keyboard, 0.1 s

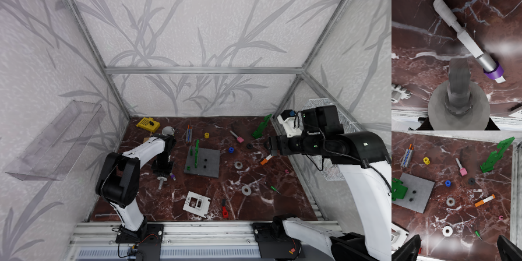R 319 452 310, -10 81 58, 99 1 15, 94. L -173 734 294, -12 96 -26, 99 9 -11, 40. Camera 800, 0 77 64, 100 0 0

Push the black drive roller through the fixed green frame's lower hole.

R> a10 f7 w14 k3 e4 j5 L> d10 r5 s8 e7 x13
